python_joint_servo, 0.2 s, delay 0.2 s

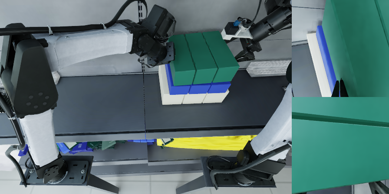R joints -13 114 115 -86 -30 -108, 399 -317 219, 20 48 -85, 97 4 25, 91. L joints -46 114 98 -31 0 -39, 381 -81 193, 49 -49 -72, -24 -87 43, 0. Camera -83 2 571, 59 1 -80, 1 -100 -1
right.servo_j([-0.231, 1.985, 2.001, -1.499, -0.531, -1.879])
right.gripper.move(0.091)
left.servo_j([-0.803, 1.986, 1.718, -0.544, -0.007, -0.679])
left.gripper.move(0.000)

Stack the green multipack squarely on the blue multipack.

right.servo_j([-0.229, 2.001, 1.972, -1.517, -0.651, -1.890])
right.gripper.move(0.092)
left.servo_j([-0.822, 2.009, 1.772, -0.485, 0.017, -0.674])
